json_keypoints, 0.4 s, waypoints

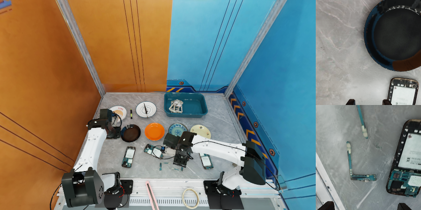R 123 -64 99, -1 -1 -100, 96 -28 0, 59. L 257 325 141, 32 0 -95, 1 -100 0, 27. Camera -125 64 874, 65 0 -76, 1 -100 0
{"right": {"points": [123.9, -62.8, 218.6, 85.0, -53.4, 98.7, 161.1, -75.4, 98.4]}, "left": {"points": [218.2, 325.0, 254.4, 256.9, 301.4, 140.9, 256.6, 348.6, 140.8]}}

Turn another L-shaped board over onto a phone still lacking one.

{"right": {"points": [114.6, -74.3, 226.8, 75.5, -65.9, 107.0, 152.0, -85.8, 106.7]}, "left": {"points": [218.0, 325.0, 254.4, 256.7, 301.1, 140.8, 256.5, 348.8, 140.7]}}
